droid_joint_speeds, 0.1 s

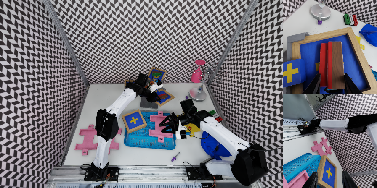R joints 23 76 56 -38 -78 -118, 182 -50 250, -28 94 -18, 44 30 85, 41. L joints -29 123 118 -47 36 22, 425 -48 205, 13 -76 -64, -92 -34 21, 39. Camera -107 58 905, 63 1 -78, -1 -100 -1

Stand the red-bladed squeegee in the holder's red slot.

[0.00, 0.00, 0.00, 0.00, 0.00, 0.00, 0.56, 0.03, 0.02, 0.08, -0.14, 0.05, -0.01, 1.00]
